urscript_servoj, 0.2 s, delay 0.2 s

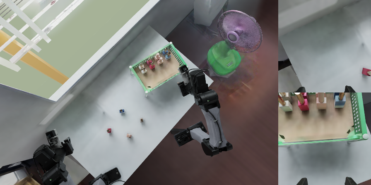R joints -10 76 96 -77 -5 -9, 298 -344 303, 54 0 -84, 1 -100 1, 48. L joints 12 77 94 -76 13 15, 305 341 288, 52 -11 -85, -12 -99 5, 49. Camera 194 -35 1322, 15 -8 -99, -46 -89 0
servoj([-0.1703, 1.3249, 1.6771, -1.3482, -0.0804, -0.1546]) # right
rq_move(122) # right
servoj([0.2089, 1.3485, 1.6364, -1.3202, 0.2251, 0.2556]) # left
rq_move(118) # left

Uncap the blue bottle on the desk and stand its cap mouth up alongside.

servoj([0.1983, 1.2965, 1.3855, -0.8812, -0.0037, 0.0339]) # right
rq_move(136) # right
servoj([0.1349, 1.4719, 1.2949, -0.6697, 0.7126, 0.4689]) # left
rq_move(129) # left
